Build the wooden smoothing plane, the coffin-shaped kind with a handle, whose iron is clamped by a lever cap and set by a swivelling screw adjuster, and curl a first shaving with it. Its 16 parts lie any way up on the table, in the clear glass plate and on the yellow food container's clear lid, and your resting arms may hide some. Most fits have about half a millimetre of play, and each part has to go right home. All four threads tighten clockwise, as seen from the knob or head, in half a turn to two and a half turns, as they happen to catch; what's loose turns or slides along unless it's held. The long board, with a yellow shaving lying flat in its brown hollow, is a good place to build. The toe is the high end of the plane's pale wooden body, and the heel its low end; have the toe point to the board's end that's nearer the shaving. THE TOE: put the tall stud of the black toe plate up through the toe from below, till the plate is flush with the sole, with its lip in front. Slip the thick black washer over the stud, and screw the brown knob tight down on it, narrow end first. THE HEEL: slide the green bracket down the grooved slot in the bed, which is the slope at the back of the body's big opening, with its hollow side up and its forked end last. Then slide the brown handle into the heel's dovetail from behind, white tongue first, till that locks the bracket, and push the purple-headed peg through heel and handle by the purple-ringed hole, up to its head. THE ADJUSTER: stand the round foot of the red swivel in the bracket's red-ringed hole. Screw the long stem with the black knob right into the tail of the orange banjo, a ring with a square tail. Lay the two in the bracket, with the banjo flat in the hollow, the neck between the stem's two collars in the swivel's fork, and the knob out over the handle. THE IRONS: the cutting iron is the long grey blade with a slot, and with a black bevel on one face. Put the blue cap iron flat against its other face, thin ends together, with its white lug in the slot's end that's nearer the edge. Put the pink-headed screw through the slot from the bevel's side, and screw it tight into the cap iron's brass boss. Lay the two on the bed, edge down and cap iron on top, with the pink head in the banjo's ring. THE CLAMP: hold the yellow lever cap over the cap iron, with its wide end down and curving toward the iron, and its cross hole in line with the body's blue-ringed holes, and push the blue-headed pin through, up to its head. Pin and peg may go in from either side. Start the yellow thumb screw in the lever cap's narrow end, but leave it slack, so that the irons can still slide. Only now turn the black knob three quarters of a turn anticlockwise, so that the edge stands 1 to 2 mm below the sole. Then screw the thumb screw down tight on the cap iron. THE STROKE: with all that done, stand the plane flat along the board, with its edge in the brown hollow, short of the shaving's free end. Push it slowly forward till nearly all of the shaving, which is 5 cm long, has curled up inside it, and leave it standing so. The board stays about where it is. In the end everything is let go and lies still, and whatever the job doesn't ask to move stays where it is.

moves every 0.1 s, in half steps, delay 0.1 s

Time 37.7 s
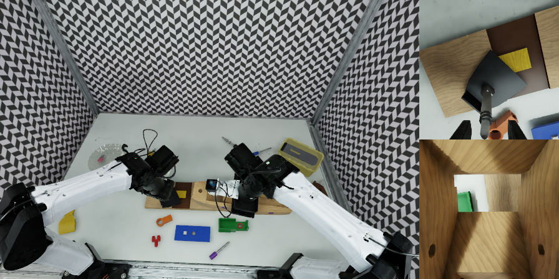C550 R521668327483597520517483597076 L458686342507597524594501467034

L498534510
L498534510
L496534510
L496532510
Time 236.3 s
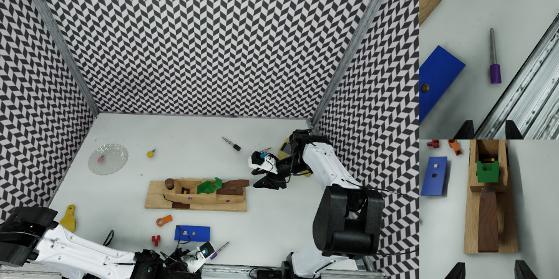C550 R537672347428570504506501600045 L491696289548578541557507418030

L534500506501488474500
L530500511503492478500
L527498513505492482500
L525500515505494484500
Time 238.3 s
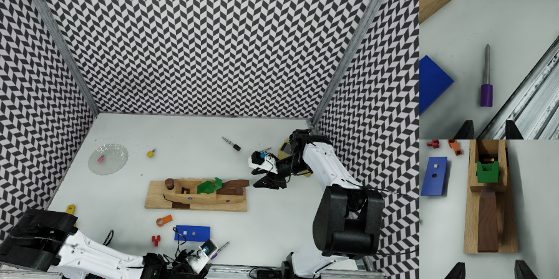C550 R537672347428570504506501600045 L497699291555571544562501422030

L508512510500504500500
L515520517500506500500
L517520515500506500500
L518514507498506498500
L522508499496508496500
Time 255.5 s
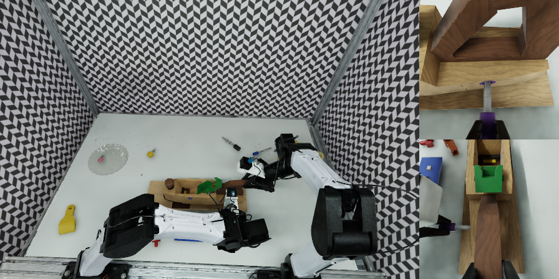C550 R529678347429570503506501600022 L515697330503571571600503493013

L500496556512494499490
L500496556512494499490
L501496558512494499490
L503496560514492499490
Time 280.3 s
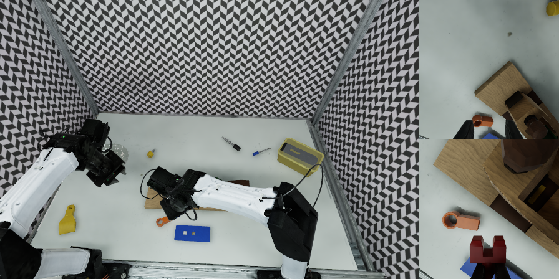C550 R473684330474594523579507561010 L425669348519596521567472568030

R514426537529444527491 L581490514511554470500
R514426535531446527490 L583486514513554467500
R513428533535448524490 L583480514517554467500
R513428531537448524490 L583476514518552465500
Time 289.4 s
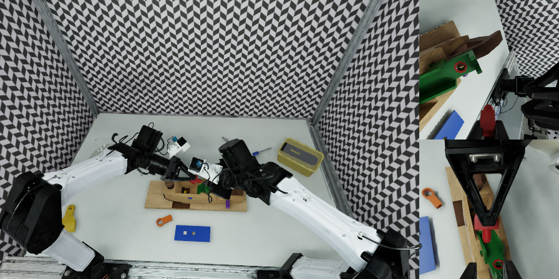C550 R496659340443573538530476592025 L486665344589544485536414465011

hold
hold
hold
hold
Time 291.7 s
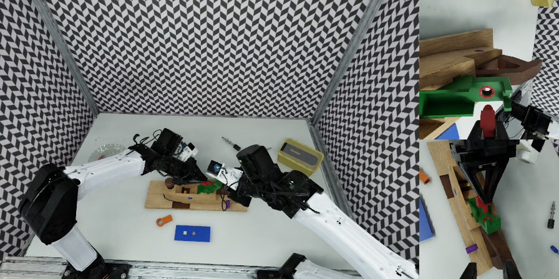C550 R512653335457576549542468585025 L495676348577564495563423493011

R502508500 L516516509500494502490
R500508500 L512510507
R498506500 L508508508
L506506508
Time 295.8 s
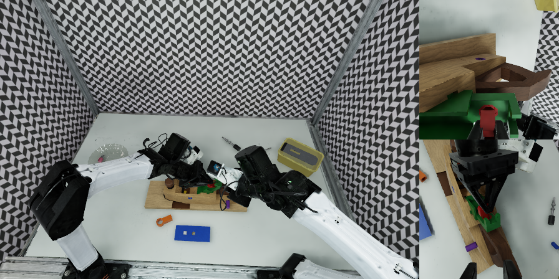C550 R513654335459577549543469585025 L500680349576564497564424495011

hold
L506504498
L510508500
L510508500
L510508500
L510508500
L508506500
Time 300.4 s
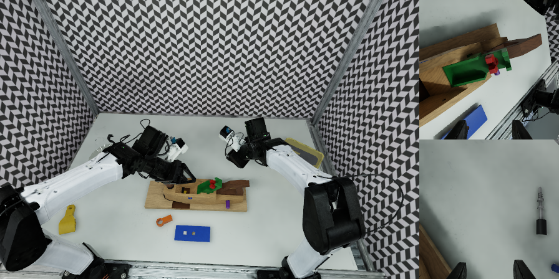C550 R520678380457576548565489576043 L482667343570572505568437463041

R529532567501504516500 L462530464525520515500
R526526551501504514500 L469524471519516513500
R524526547501502514500 L471522475519516513500
R526526549503502516500 L469526475521518513500
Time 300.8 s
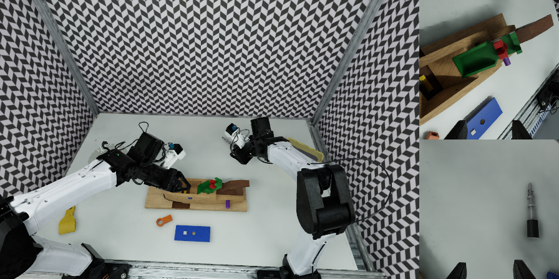C550 R525684388455575549568493573043 L478669340566575508568445451041

R537536558503504516500 L463536468523520515500
R530530545503504512500 L469526473519516513500
R530534541503504512500 L471524477521518513500
R528532543505502514500 L471528479523520513500
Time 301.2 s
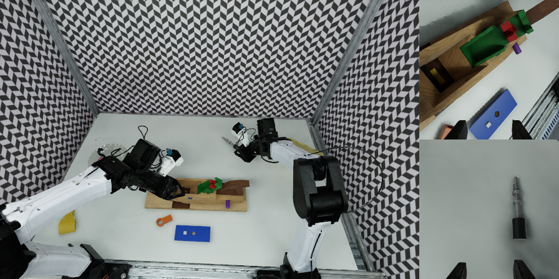C550 R531691395454573550571496570043 L474673337562578510567454441041

R536544552503504516500 L463540472523522515500
R534536539501504514500 L473530477519518511500
R524534535501502512500 L469534477525522515500
R511530534503500512500 L465542476531526517500
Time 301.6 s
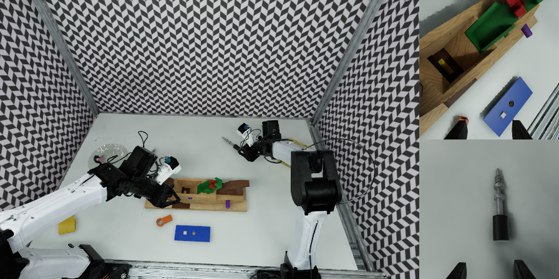C550 R537698401453572552574499567043 L469677333558581512564464432041

R505520530505500512500 L453558470535532522500
R505516516502500510500 L451562472537534524500
R504504506500500508500 L467542485529526517500
R502498502500500508500 L475540489527524515500
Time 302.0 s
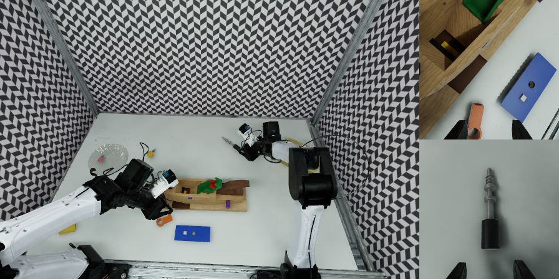C550 R537701404452570553574499568043 L462686328551585515556481419041

R502502500498500506500 L480538493525522513500
R502502498498500506500 L477542489523522513500
R502504498496500506500 L480538491519518511500
R502504498 L488522497514514507500
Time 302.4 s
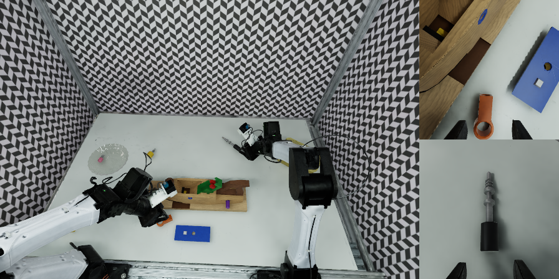C550 R537700405450568554573500568043 L459692326547587518549492413041

R502506498 L494520498512510505500
R500504498 L496518498510508504500
L496524494508508504500
L494526494508508504500
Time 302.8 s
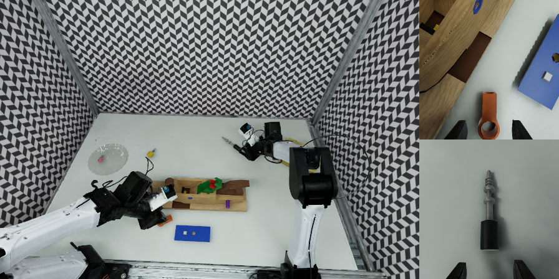C550 R537701404449568553573502568043 L459694326545587520545497411041

L496524496508508504500
L496524496506506504500
L498520496504504502500
L498516496
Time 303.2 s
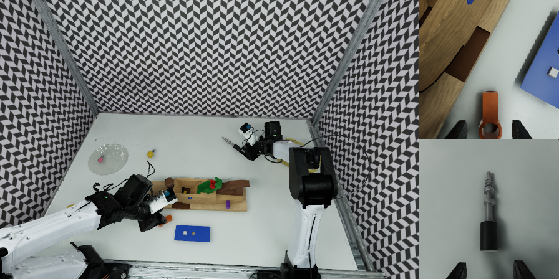C550 R537701404449568553573502568043 L459696326545587521543500410041

L496514494
L496512494
L496512494
L496514492
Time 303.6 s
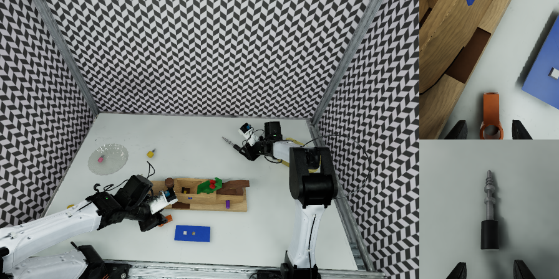C550 R537701404449568552573502568043 L459697326545586522542501409041

L496510494
L498506496
hold
hold
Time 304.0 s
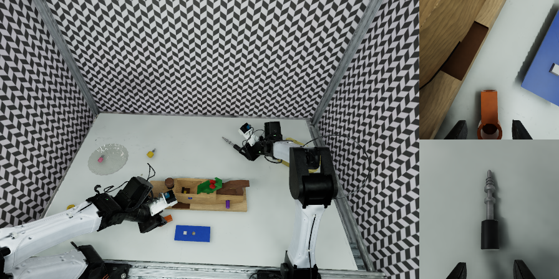C550 R537701404449568552573503568043 L458698326545587521542501409041

R486510511506500504500 L508514502
R475522519510500510500 L516526505500498502500
R467532527510500510500 L516528507
R469534527508500508500 L514518509
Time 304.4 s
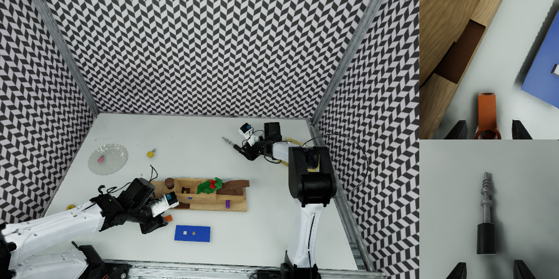C550 R537704407449566555574502567043 L459702325543588520540501408041

R469522519506498504500 L511504512502496496500
R471506521508498504500 L510502510
R475500523508500502500 L508506508
R481504517 L506508504
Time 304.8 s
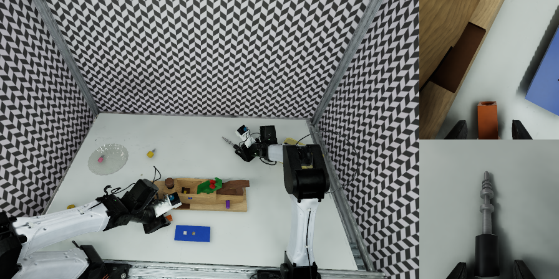C550 R534707409447565555574503567043 L461703327544587521541502409041

R486502511 L506508504
R490502506 L506510504
R494500504 L508512504
R494500504 L508514504
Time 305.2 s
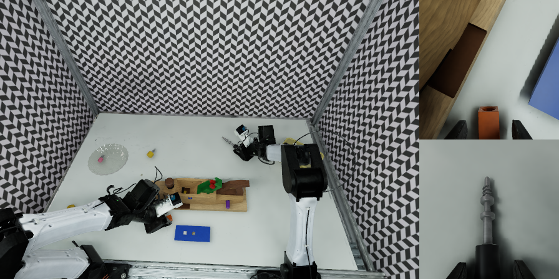C550 R533708410447564555574503567043 L462705327544587521541502409041

R494500504 L510512504
R494502504 L510512506
R496502502 L506508504
L504504504
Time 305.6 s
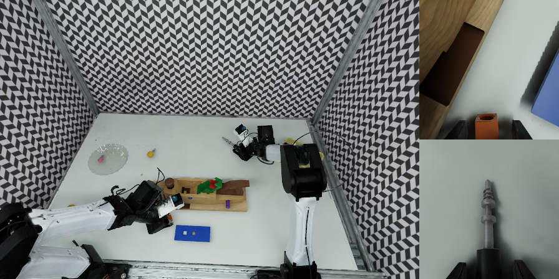C550 R532708410447564556574502567043 L463707327544587521540502408041

hold
hold
hold
hold
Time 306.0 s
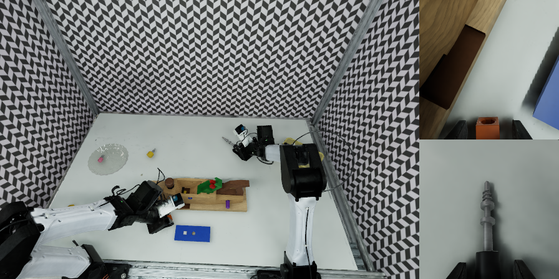C550 R532707411447563557574501567043 L463707328545587521541502409041

hold
hold
hold
hold
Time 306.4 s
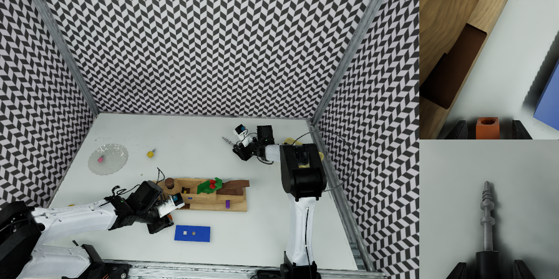C550 R532707411447563557574501567043 L463707328544587521542501409041

hold
hold
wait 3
R500502498498498500460 L500498500500500500460
R500500500498500500460 L500498500500500500460
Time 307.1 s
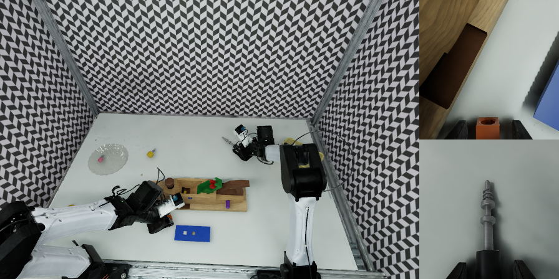C550 R532708410447564557574502567021 L463707328544587521542501409019

R500500500498500500479 L500498500500500500481
R500500500500500500481 L500500500500500502484
R500500500500500500481 L500500500500500502484
R500500500500500500481 L500500500500500500484
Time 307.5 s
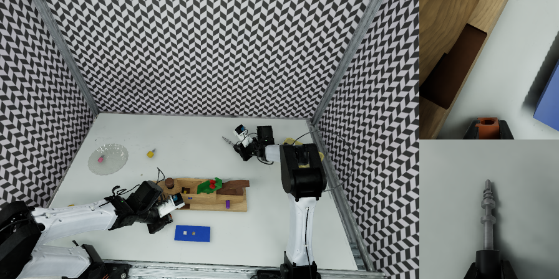C550 R532708410447564557574502567019 L463707328544587521542501409017

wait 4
L498490500
L498480500
R500490500 L500450500
R500482500 L502420504
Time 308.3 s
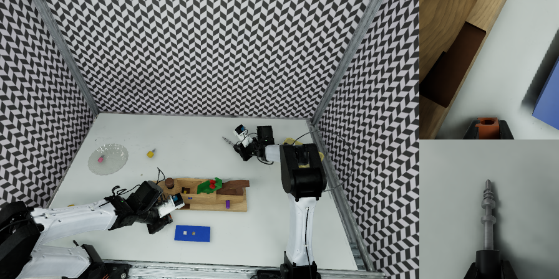C550 R532708410447564557574502567019 L462706327543588520542501409017

R500480500 L504426506
R500452500 L521418511502502490490
R500422500 L531416515497504484490
R486382501502496494490 L557408528501510470490
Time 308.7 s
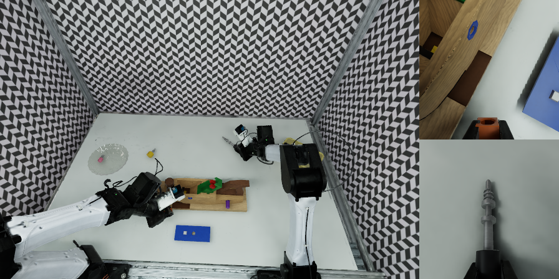C550 R532707409448565555574504567019 L466693330547585523542502409017

R470346507510492490490 L580404537504514458490
R473362513516492489490 L559442523503512468490
R462380504517490485490 L555454522505514468490
R460408494513488479490 L555452526508514466490
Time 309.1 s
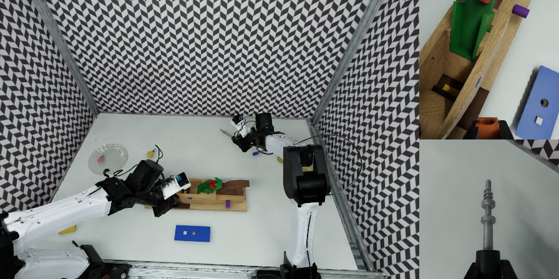C550 R527690411448565555572499570019 L474684334559578521537496407017

R454414490513486473490 L564442535512516459490
R466418498515490479490 L553448532513512467490
R466406494519490477490 L553442532514514465490
R466400492523490475490 L553438532518516463490
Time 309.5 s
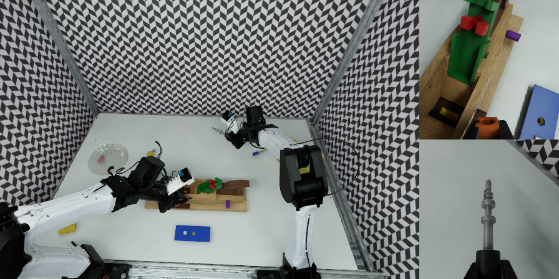C550 R519685409451570552566491574019 L480681337569570519533493406017

R458390490525486473490 L558436535518518459490
R447380482527484471490 L556436534522520459490
R449378478527482471490 L555432532524522457490
R457382474527484471490 L551430530526524457490
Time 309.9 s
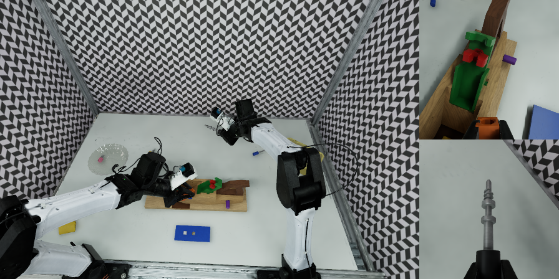C550 R510675406456572553557477579019 L486677341579558518526493404017

R463388470527486471490 L547432526526524457490
R466390463525486471490 L541436522528526459490
R466390461525486471490 L539436518528526461490
R470386457527486471490 L533440513530526461490
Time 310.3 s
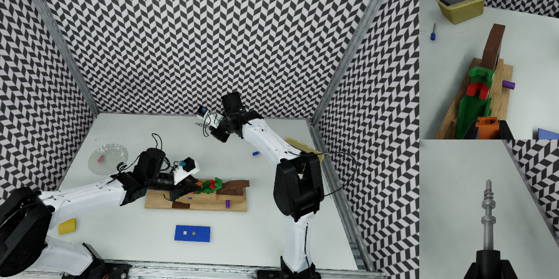C550 R501664401461574555545464582020 L492672344589544514517497402017

R474386451527486471490 L526444509530526463490
R478388449527486471490 L522448505530526463490
R482388447527484473490 L514456499531528467490
R485390443527484473490 L510462494531528467490
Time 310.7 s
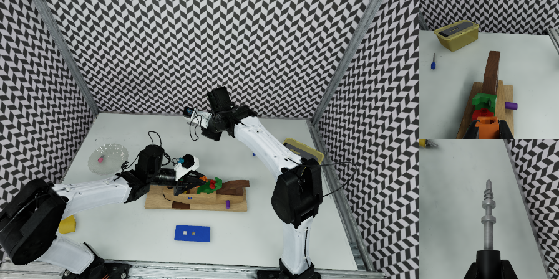C550 R494653394465574557531452582020 L496667346595529509508504400017

R489394442527486473490 L506464490531528469490
R493392438527486473490 L501468484533528471490
R497392434529486473490 L497470482535528470490
R503396436527486473490 L493472480535528472490
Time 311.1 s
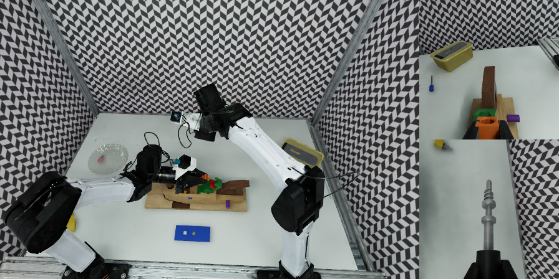C550 R489644384469574560516442580020 L497665345599516500498514401017

R509396432527486473490 L491478480531524477490
R513396431527486473490 L489480480529520479490
R517404431527488473490 L489482480525518483490
R523406429527488473490 L489488484519514487490
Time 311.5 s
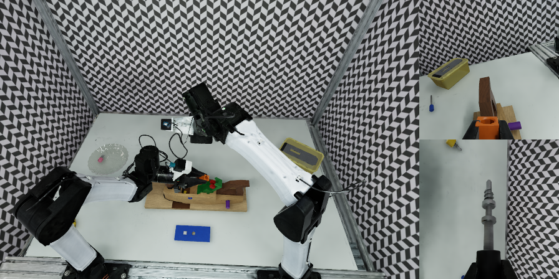C550 R486634374473572564499434575020 L496663344599508493491525403017

R527408427527488473490 L491490488514510491490
R531412433527488475490 L492494492510506494490
R537414430527488473490 L492500494508504496490
R543416428527488471490 L492502496506502498490
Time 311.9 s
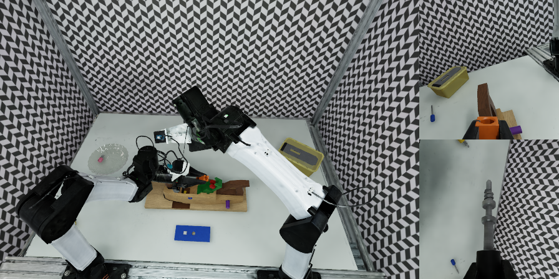C550 R487626362477570567483429568020 L496661343599505490489529405017

R543424436525490475490 L492504496
R551430432525488473490 L494502498
R561438429527488469490
R555450441523490473490
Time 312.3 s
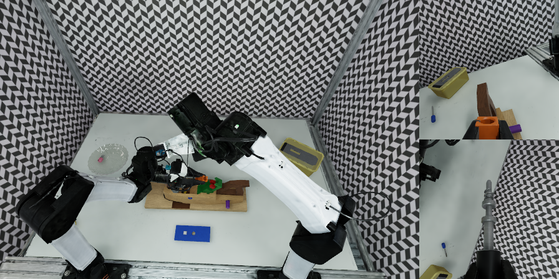C550 R490618351479567572467426559020 L495661342599504489488530405017

R563472441521490467490
R568490443520490463490
R558498455517492467490
R558510461515492471490
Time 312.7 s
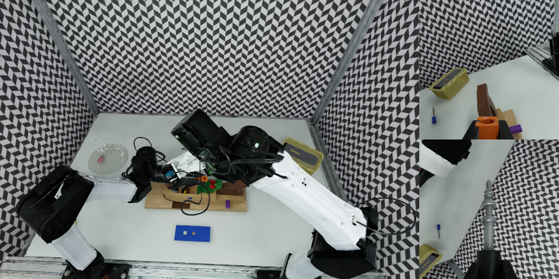C550 R496618341484565574450430551020 L495661342599504489488531406017

R559522469515496473490
R559538467513494471490
R545538478513496477490
R536534490513498485490
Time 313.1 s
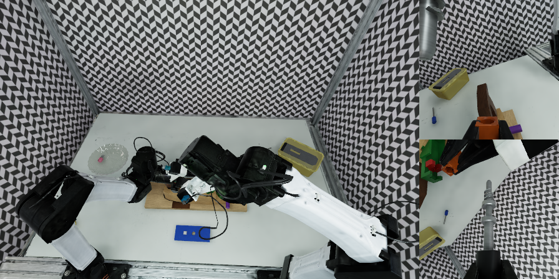C550 R504627335491567574437439548020 L495661342599504489488531406017

R526532497512500491490
R520524499512500495490
R514512499512500499490
R510504504512500501490
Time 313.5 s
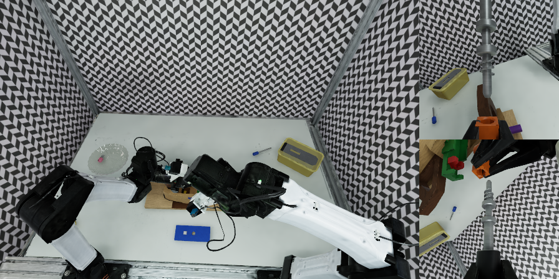C550 R507636333495567574432443547020 L495661342599504489488531406017

R508498506512500503490
R506496508510500504490
R506496508510502504490
R506496508510502504490
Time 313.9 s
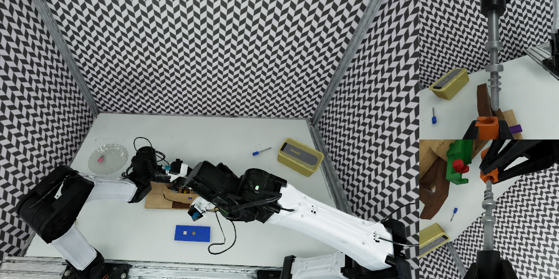C550 R507640333495567574432443546020 L495661342599504489488531406017

R508498508508502502490
R510496508508502502490
R510488508510502504490
R510486506508502504490
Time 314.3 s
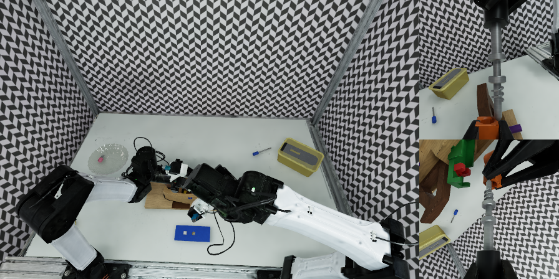C550 R506642334495566575431444546020 L495661342599504489488531406017

R510484506508502502490
R510484506508502502490
R508484506508502502490
R510484506508502502490
R510486506508502502490
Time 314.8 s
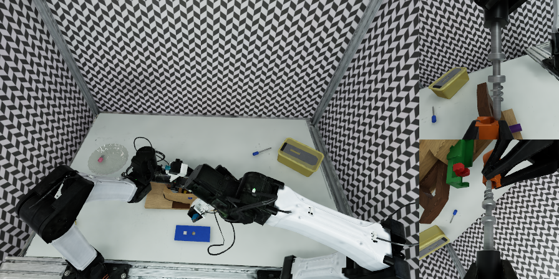C550 R507641334495566575431443545020 L495661342599504489488531406017

R508488504506502502490
R504492502
hold
hold
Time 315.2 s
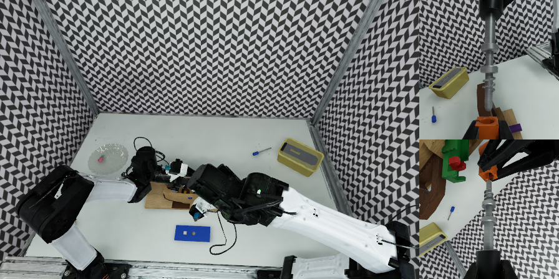C550 R508640334495563577432441544020 L495661342599504489488531406017

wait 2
R500506504496498502490
R500510508496496504490
R498512506496496504490
R494512502494496502490
